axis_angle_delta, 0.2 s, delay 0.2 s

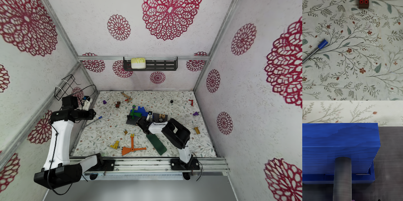R 343 -56 37, 75 -15 -64, -19 -98 0, 43. L 275 344 271, 57 -4 -82, -7 -100 0, 24. Camera -118 -61 887, 64 -1 -77, -1 -100 0

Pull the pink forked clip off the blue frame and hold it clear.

right position: 0.2 0.4 0.1; rotation: 0.93 -0.31 0.20 0.9; gripper: 4.4
left position: 0.0 0.0 0.0; gripper: 2.3
